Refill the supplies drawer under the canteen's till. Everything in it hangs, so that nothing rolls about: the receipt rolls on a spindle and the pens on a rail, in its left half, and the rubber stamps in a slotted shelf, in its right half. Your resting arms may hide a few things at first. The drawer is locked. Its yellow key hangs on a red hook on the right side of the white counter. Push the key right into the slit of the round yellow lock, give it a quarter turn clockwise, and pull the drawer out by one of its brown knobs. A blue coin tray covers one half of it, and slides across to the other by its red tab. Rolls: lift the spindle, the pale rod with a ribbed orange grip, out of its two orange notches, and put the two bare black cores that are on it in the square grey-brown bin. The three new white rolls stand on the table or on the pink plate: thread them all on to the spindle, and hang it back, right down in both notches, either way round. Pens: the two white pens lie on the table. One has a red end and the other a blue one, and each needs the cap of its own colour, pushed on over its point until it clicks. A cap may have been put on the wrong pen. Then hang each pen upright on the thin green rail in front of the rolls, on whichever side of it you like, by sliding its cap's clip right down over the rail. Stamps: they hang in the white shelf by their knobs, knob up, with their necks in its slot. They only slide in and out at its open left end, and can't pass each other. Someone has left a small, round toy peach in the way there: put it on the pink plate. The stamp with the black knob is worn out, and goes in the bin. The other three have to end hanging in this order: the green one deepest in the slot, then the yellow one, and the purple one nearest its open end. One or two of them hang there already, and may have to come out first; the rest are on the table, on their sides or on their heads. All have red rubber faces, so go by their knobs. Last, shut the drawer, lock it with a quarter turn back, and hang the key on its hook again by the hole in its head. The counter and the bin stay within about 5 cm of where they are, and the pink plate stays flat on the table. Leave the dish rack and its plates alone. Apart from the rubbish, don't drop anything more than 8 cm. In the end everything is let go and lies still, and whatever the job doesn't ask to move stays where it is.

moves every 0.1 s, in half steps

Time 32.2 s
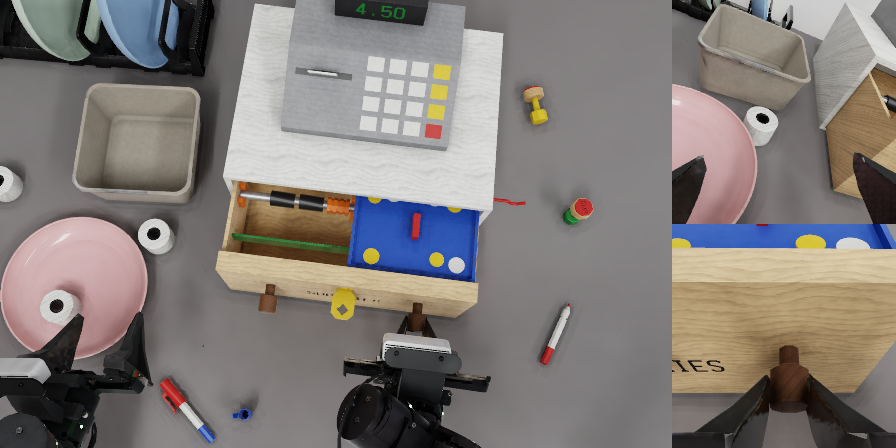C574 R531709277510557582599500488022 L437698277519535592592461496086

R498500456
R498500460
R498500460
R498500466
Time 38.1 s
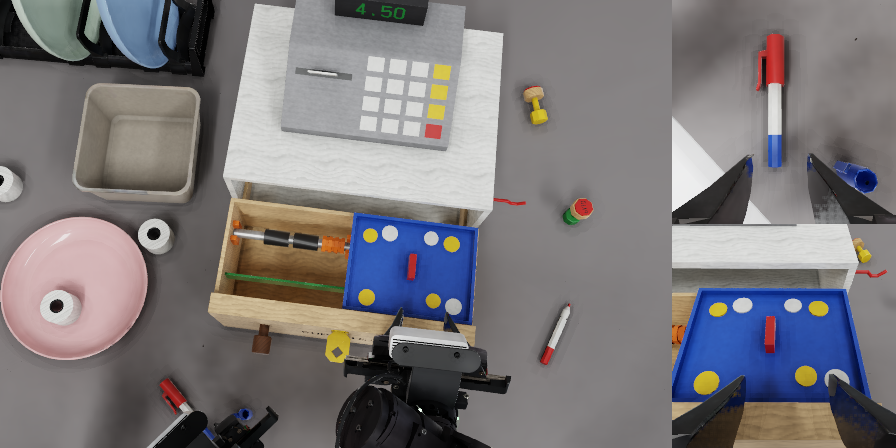C574 R530687277509558581599501489050 L464718242467587536572499569030

L496498500
hold
hold
hold
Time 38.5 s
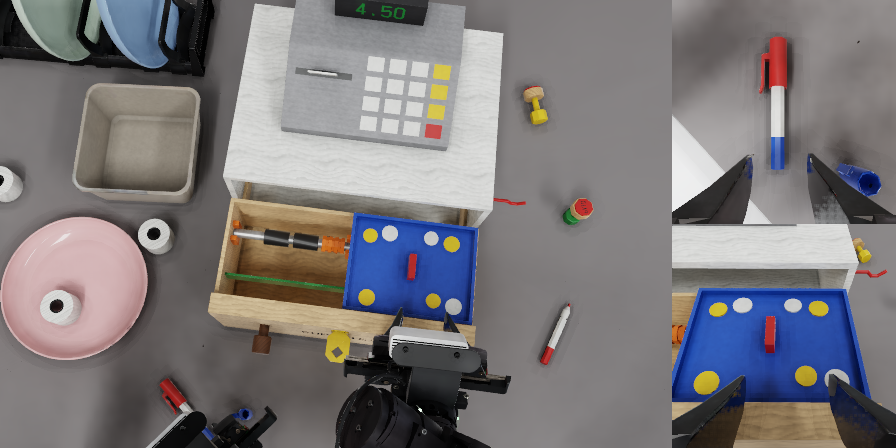C574 R530687277509558581599501489050 L464718242466587536572500569030

hold
L492514508
L487526513
L489530515
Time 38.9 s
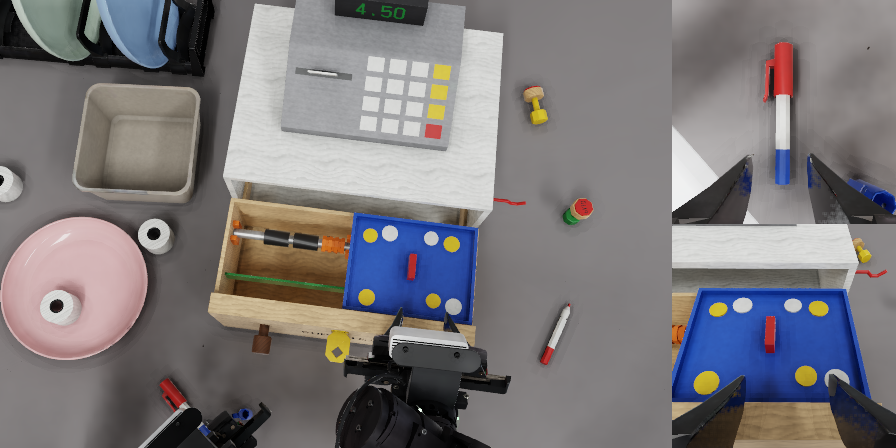C574 R530687277509558581599501489050 L461721243465587536572500570030

L497526512
L499520510
L498518508
L498516508
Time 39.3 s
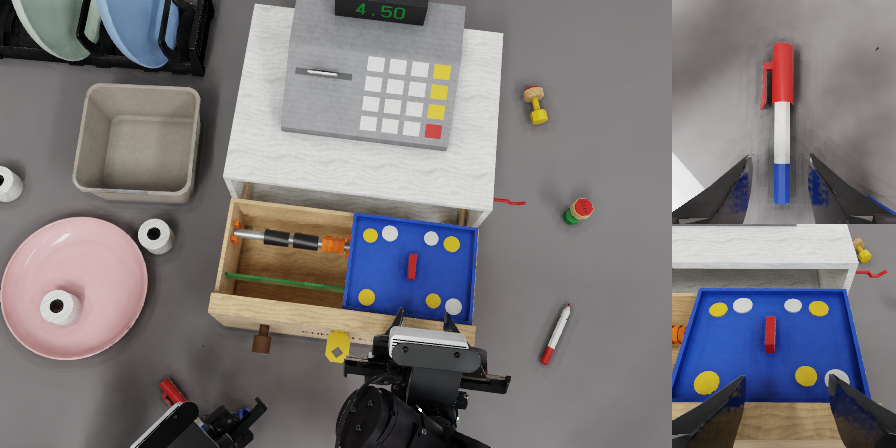C574 R530686277509558581599501489050 L460725244465587536572500570030

L498514508
L498514508500504500500
L498514508
L500508506500502500470
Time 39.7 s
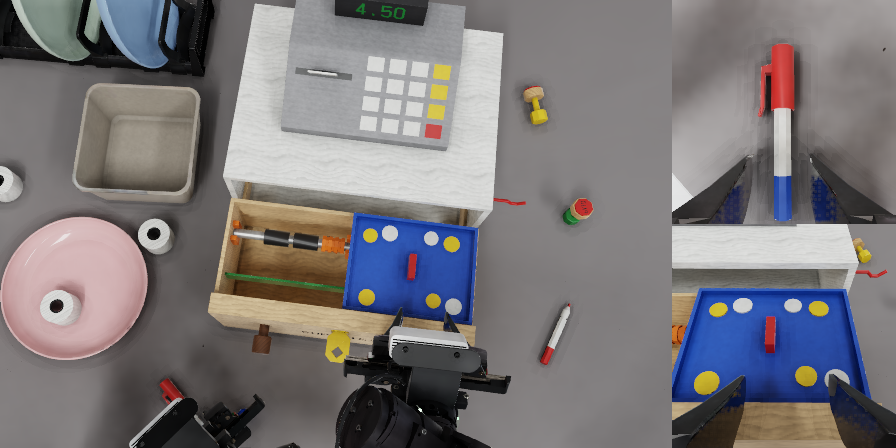C574 R530686277509558581599501489050 L459727245465587536573501569024

L502502504500502498470
L502500502500502498484
L504502502500500498492
L504502502500500498492
L504500502500500498492
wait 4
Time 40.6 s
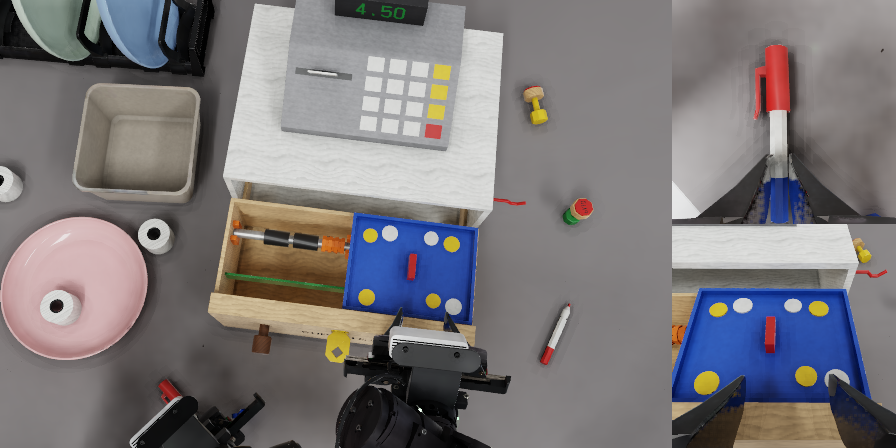C574 R530686277509558581599501489050 L459727246466587536573500569009

R504488494504494504500 L502472500
R507478486508488506500 L500442498
R509472484510484507500 L494422496
R505484488506488504500 L486446495498500506492
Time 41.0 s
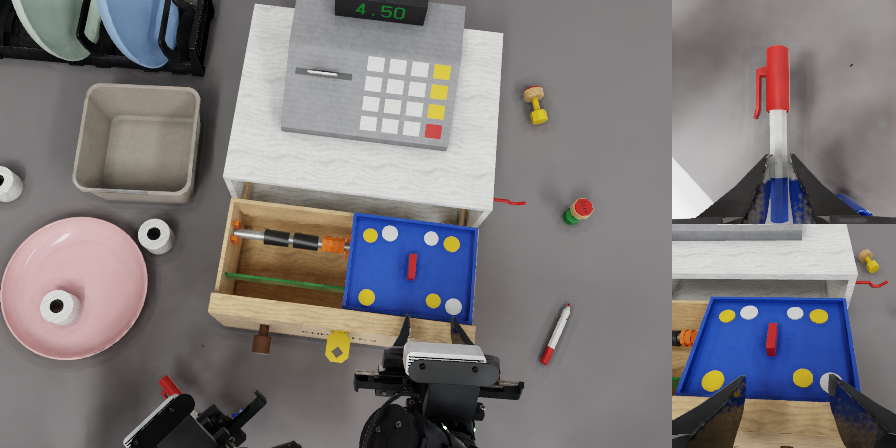C574 R531682275501554584600506495050 L461717246468587537573498568009

R505482486506486506500 L481448487494500502492
R507480480508480506500 L479438481490500497492
R507474480510480507500 L481434481490500493492
R505474474512478507500 L481442477483498485492
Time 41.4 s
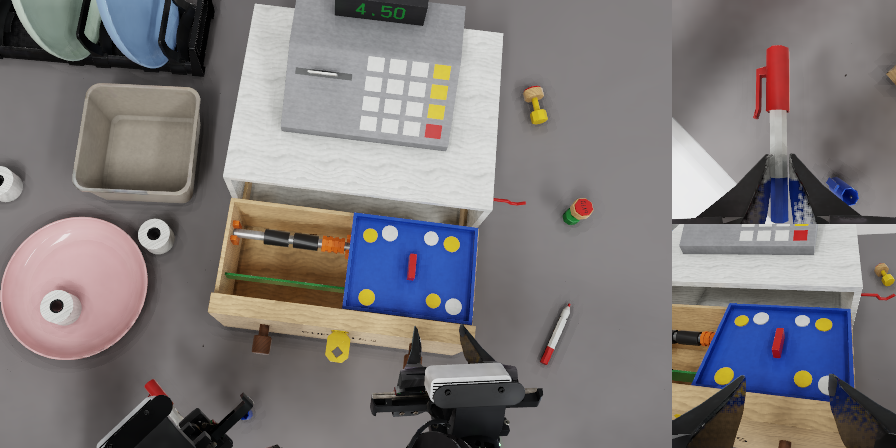C574 R533678271489549587599510507050 L459706244474591533572496569009

R504472466512474507500 L485444473477498477492
R504474458514470507496 L503442480472500471492
R500478454516470505500 L519442487472500469492
R496488452516468503495 L536446496472502467492
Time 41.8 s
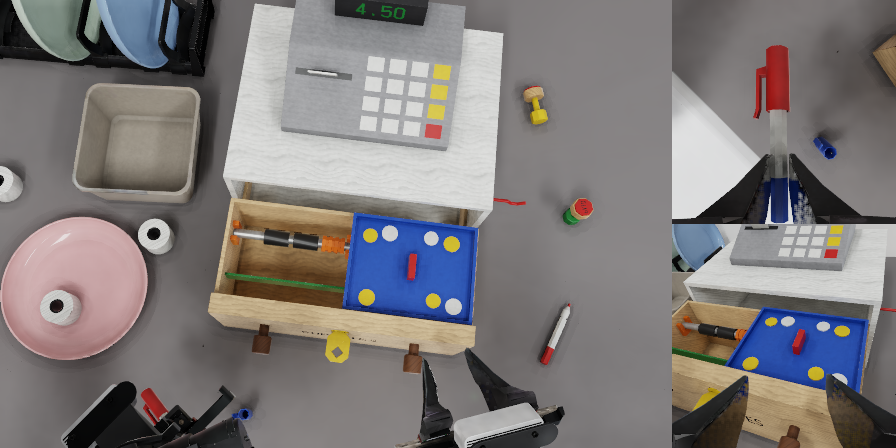C574 R533674263471540587596514526046 L461695243492598519569492572009

R492494452516470503500 L544450498472502467492
R486508453516470501500 L550456501472502467492
R480518453516470501500 L554460503472502465492
R474524459516472497500 L560464505472502465492
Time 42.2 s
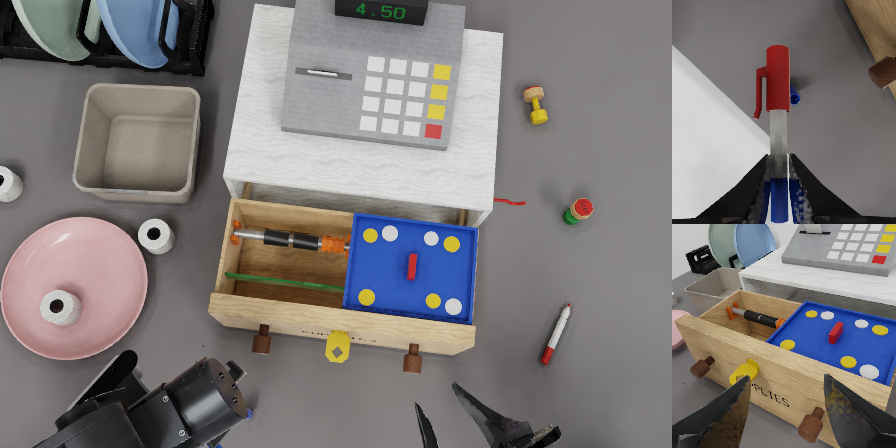C574 R530676253453531582588512546044 L470686244514599502566489574009

R470526465516472497500 L564466507472502463492
R464530472516472495494 L571472508474500461492
R459530474514470495494 L573474510474500461492
R453528480514468493500 L575478510474500461492
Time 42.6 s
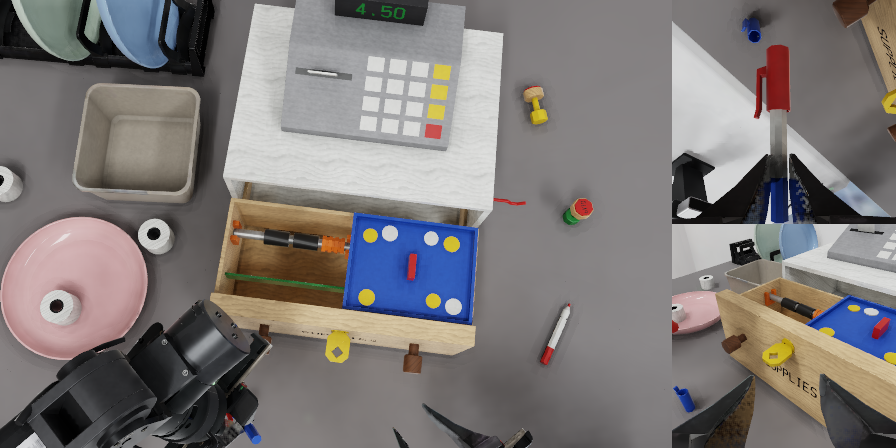C574 R523683248440527575578503562039 L483682247536592486563487577009

R451526485516468491500 L575480512474500461492
R452520492514470491500 L573486510476500463492
R456512496512474493500 L565488509480500467492
R462506498512478495500 L552492507483500473492
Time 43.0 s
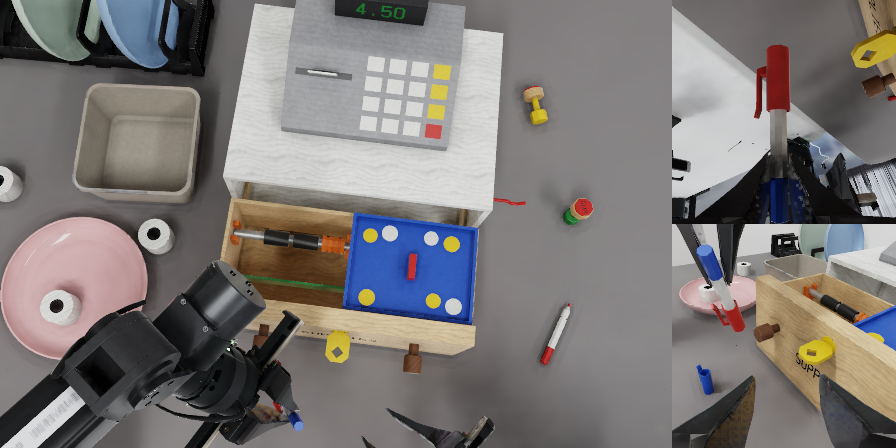C574 R515688247430527566567493574039 L494680249553581474560485579009

R478502497508486500500 L532494504489500483492
R482498501506490500500 L528496503491500486492
R482498503506490498500 L528496501489500487492
R482498503506490498500 L528498503489500487492
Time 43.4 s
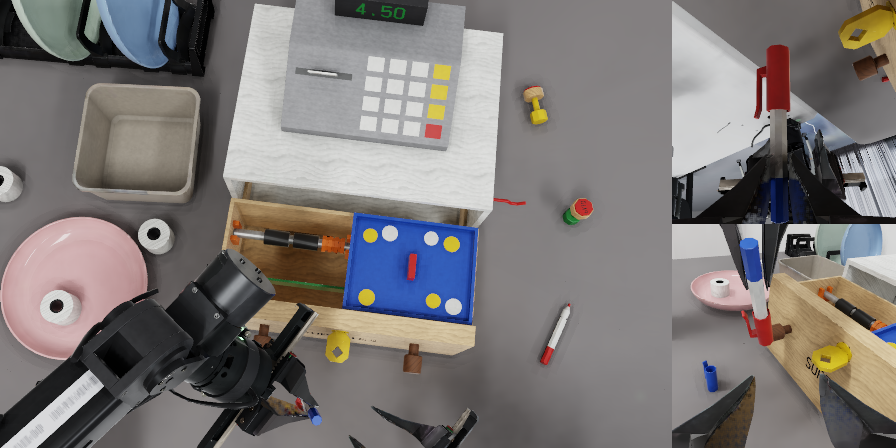C574 R512690247427528562562489578039 L499680250559575470559485580009

R482494503506490502500 L524496501491498488492
R484492503506492502500 L522496501491498488492
R484492501504492502500 L522496501491500488492
R486496501504492500500 L522498501491500488492
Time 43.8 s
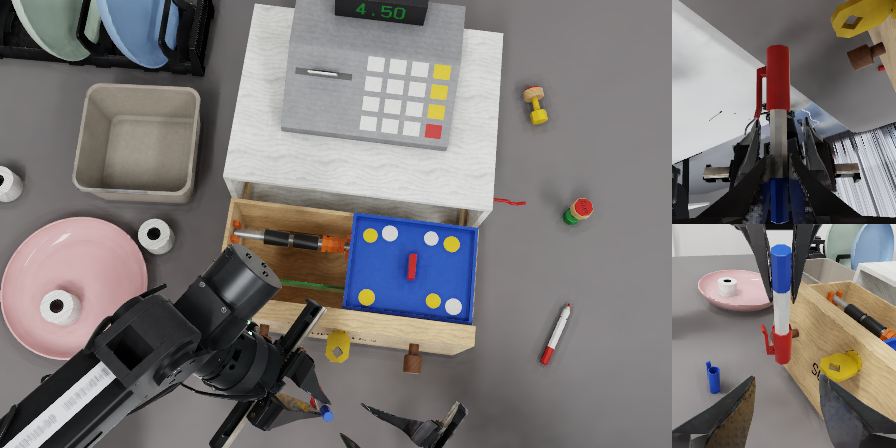C574 R509690248425528559558486580039 L502680250564570468557485581009

R488494503504492500500 L520496501491500490492
R492490500504494502500 L514496501494500492492
R494490498 L508496500496500496492
R496492498 L506494498
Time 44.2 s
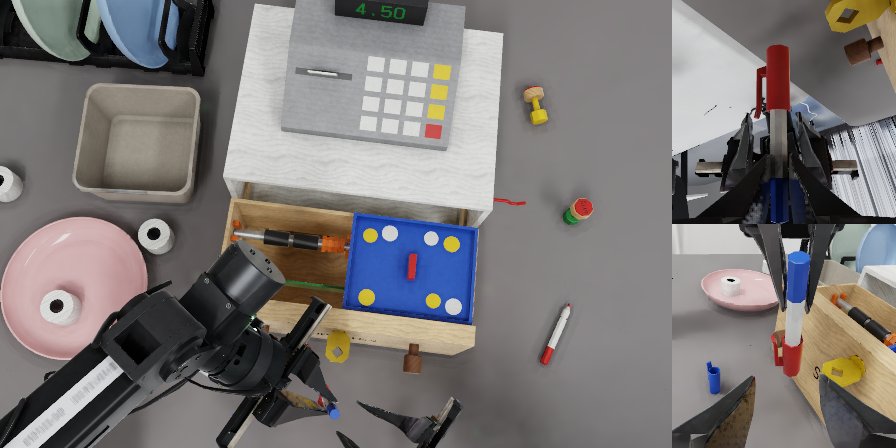C574 R508690249424528558556485581039 L503680251565568467557485581009

R498492500 L504496498
R498492500 L504496498
R498492498 L504496498
R498494498 L504496498
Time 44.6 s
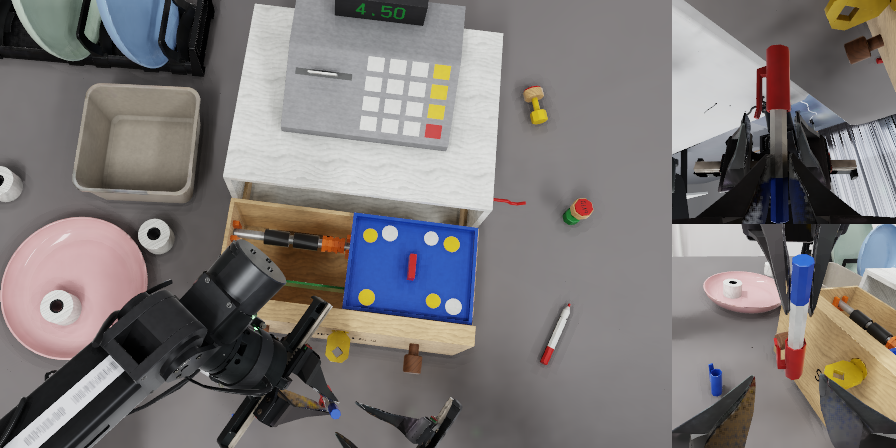C574 R508690248423527558556485582039 L504680251566568466557485581009

R500496500
hold
hold
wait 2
R490504509500490496500
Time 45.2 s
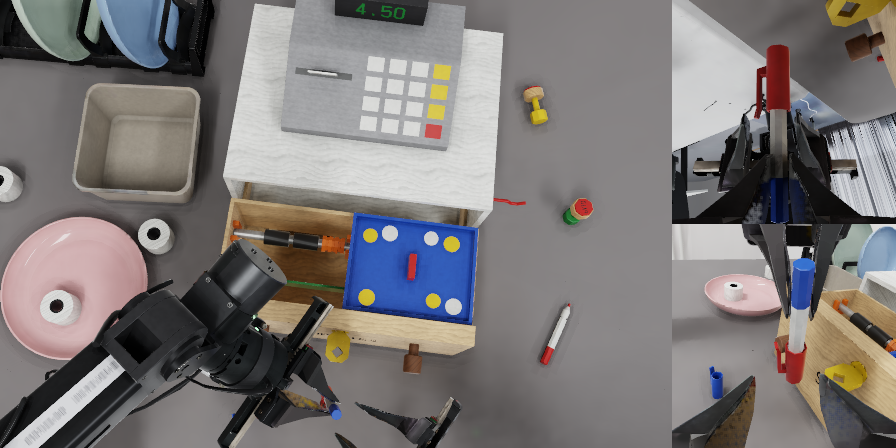C574 R508689249422527557555485582039 L504680250566567466557486581009

R483508519502478492500
R475508517502478494500
R474504509502484498500
R478502507502492500500
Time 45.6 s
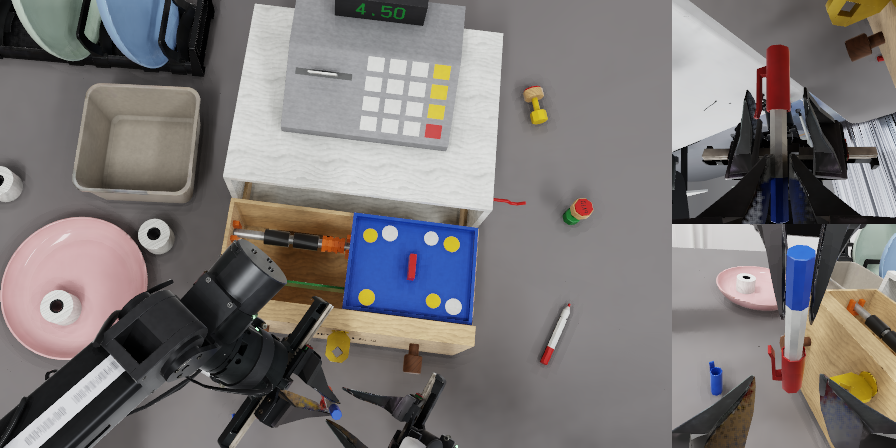C574 R504692252418530549546483587039 L504680250566567466557486581009

R482500507
R484500509500496500500
R486500509
R486502509500496500500
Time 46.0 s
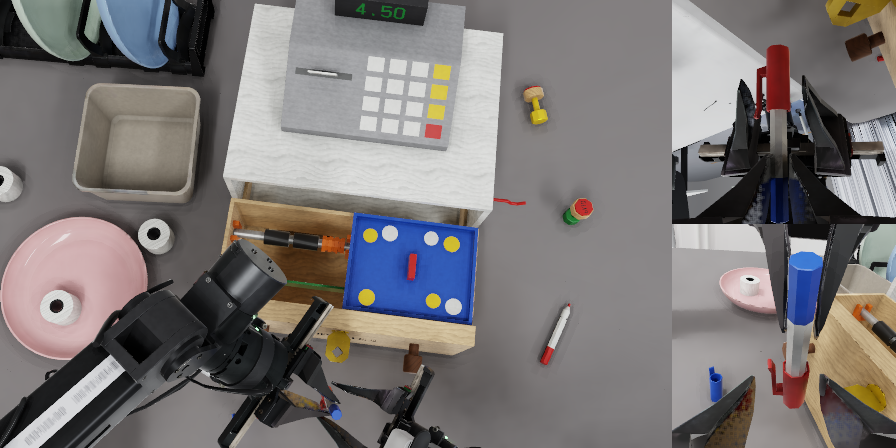C574 R502692254418530548544483588039 L504680250566567466557486581009

R486502507
R490500503502496500462
R496498502502498500462
R498500500500498500477
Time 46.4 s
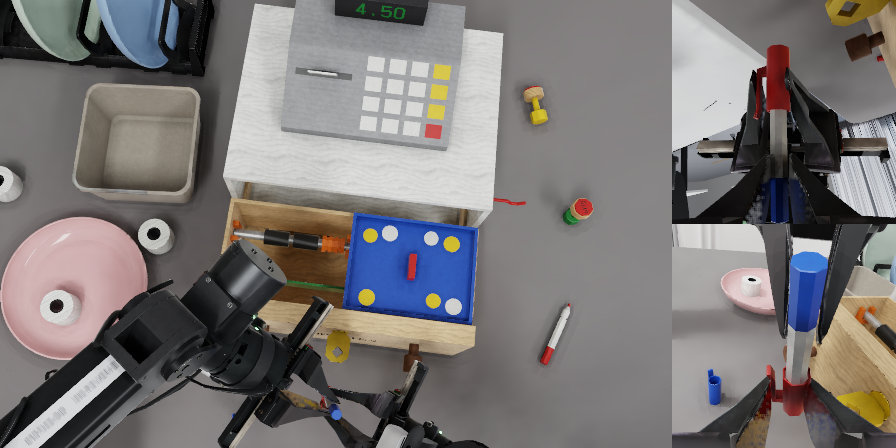C574 R501692254417530547543482588019 L504680250566567466557486581009

R498500500500500500481
R498500500500500500481
R500500502500500500481
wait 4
R498504500 L500496498
R498510502 L502492498
R498516504 L502486496
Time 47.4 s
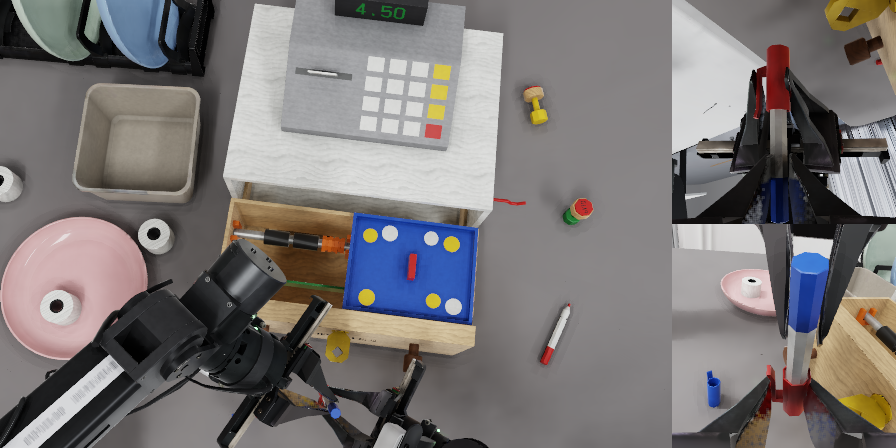C574 R500693255416529547543482588019 L504680251565568467556486582009

R498522504 L504482494
R500528502 L506478492
R502534500 L509472489498502492492
R504540500496500494490 L511468485497504490492
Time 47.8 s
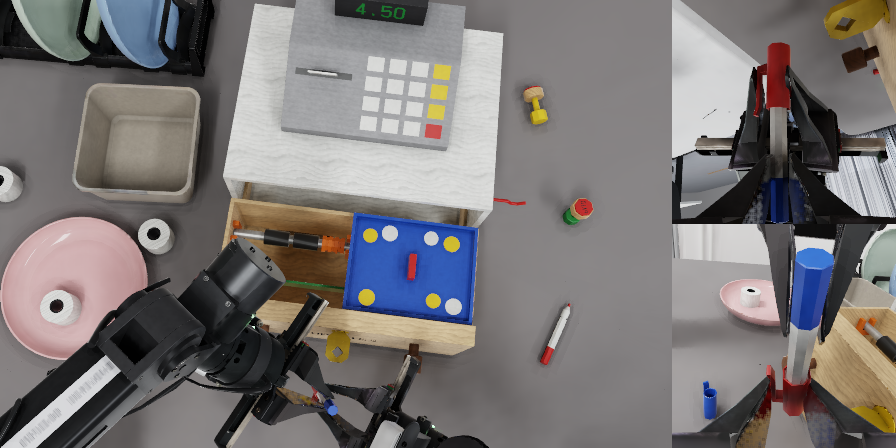C574 R498692256415525546543482588019 L502680252563571469555487583009

R506544500493502490490 L513464483497504488492
R508550498491502488490 L515458481495506486492
R510546497491502488490 L517460481495506484492
R512540497493502488490 L513468485495506486492
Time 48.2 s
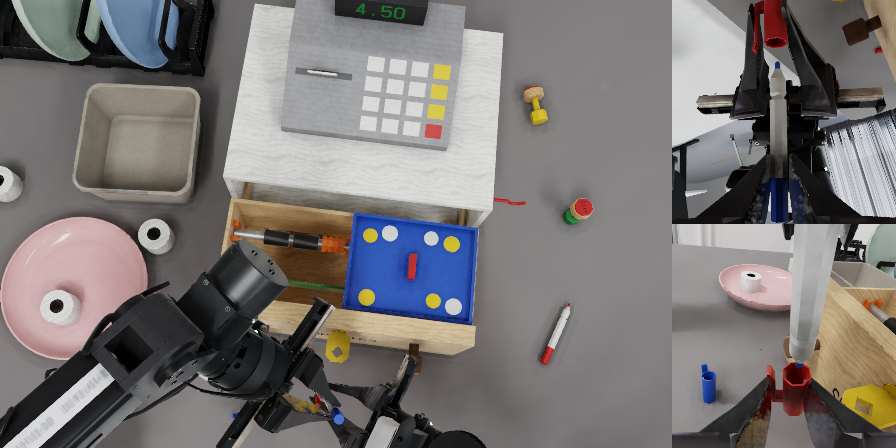C574 R499698256416529546543482589019 L505674249566567466557485581009

R506512500 L502492496
R504508500
R504508500
R504506500
